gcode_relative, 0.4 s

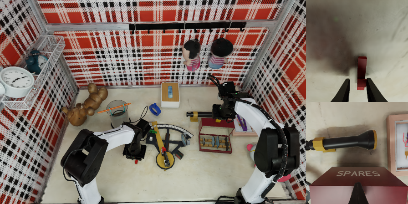R 406 -284 137, 34 -3 -94, -11 -99 0, 0. L 239 145 22, -4 3 -100, -19 -98 -2, 24. Camera -124 52 898, 64 0 -77, -1 -100 -1

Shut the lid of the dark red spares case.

T1 G91 G1 X-45.7 Y6.1 Z4.5 A-0.2 B0.0 C-0.1 S0.0
T2 G91 G1 X55.8 Y-26.3 Z50.4 A-5.5 B-7.0 C-5.0 S36.0
